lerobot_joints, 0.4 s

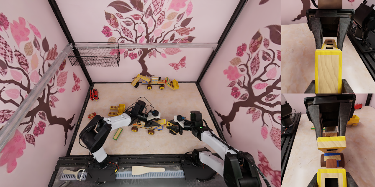R joints 4 60 19 -3 -68 -40, 199 -136 146, 21 94 -26, 98 -22 -2, 31. L joints -41 97 53 9 54 30, 215 -70 154, -18 -92 -36, -98 19 0, 31. Camera -123 63 887, 63 -1 -77, -2 -100 0
{"right_j1.pos": 4.2, "right_j2.pos": 59.6, "right_j3.pos": 19.2, "right_j4.pos": -3.3, "right_j5.pos": -68.0, "right_j6.pos": -40.4, "right_grip.pos": 34, "left_j1.pos": -41.4, "left_j2.pos": 97.1, "left_j3.pos": 52.7, "left_j4.pos": 8.7, "left_j5.pos": 53.7, "left_j6.pos": 29.9, "left_grip.pos": 34}

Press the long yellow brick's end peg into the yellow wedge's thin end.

{"right_j1.pos": 5.0, "right_j2.pos": 59.0, "right_j3.pos": 19.8, "right_j4.pos": -1.1, "right_j5.pos": -68.5, "right_j6.pos": -38.0, "right_grip.pos": 19, "left_j1.pos": -41.5, "left_j2.pos": 97.1, "left_j3.pos": 52.5, "left_j4.pos": 8.5, "left_j5.pos": 54.3, "left_j6.pos": 30.0, "left_grip.pos": 19}
